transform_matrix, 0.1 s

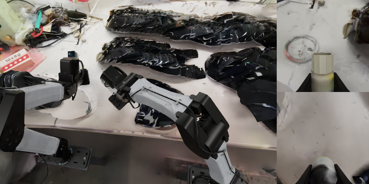R 260 121 52, 15 28 -95, 83 -56 -3, 39. L 366 333 50, 67 22 -71, 27 -96 -4, 37. Camera -7 -20 750, 41 9 -91, 16 -99 -2
right matrix: 0.539 0.829 0.152 0.260 0.779 -0.559 0.284 0.121 0.320 -0.034 -0.947 0.052; gripper: 0.039
left matrix: 0.690 0.275 0.669 0.366 0.172 -0.961 0.217 0.333 0.703 -0.035 -0.710 0.050; gripper: 0.037

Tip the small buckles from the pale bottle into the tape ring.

right matrix: 0.632 0.753 0.183 0.268 0.721 -0.658 0.218 0.116 0.285 -0.006 -0.959 0.023; gripper: 0.000
left matrix: 0.620 0.534 0.575 0.364 0.388 -0.845 0.368 0.369 0.682 -0.005 -0.731 0.043; gripper: 0.000
